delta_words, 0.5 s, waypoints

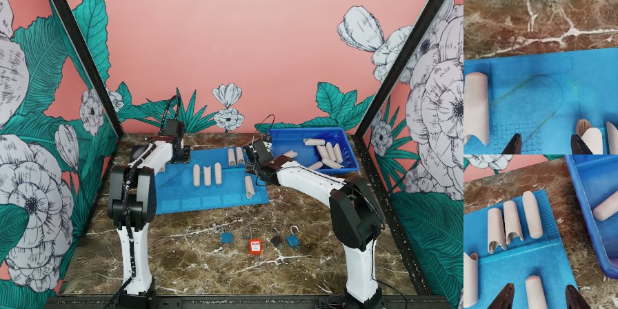R 105 769 587, -2 72 69, 97 18 -16, 44. L -199 809 647, 0 87 49, 100 -1 3, 43. Camera 891, 1 77 64, 100 -1 0

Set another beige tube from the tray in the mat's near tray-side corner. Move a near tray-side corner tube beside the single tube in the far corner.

R right 117 away 90 tipnear 4 cw 32 tipleft 15 open 1 L right 178 up 21 near 58 tipnear 1 ccw 4 tipright 4 open 5
